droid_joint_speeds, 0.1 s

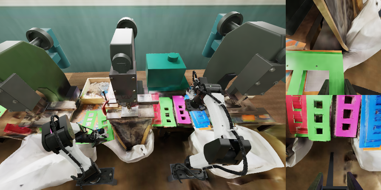R joints -7 86 93 -83 -2 -7, 297 -309 281, 24 0 -97, 0 -100 0, 35. L joints 30 110 42 -42 47 112, 226 267 30, 15 -75 -64, -96 -26 7, 22. Camera -88 8 873, 66 -4 -75, -5 -100 0

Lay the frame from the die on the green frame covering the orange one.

[0.00, 0.00, 0.00, 0.00, 0.00, 0.00, 0.61, 0.01, 0.02, 0.02, -0.02, -0.01, 0.02, 1.00]
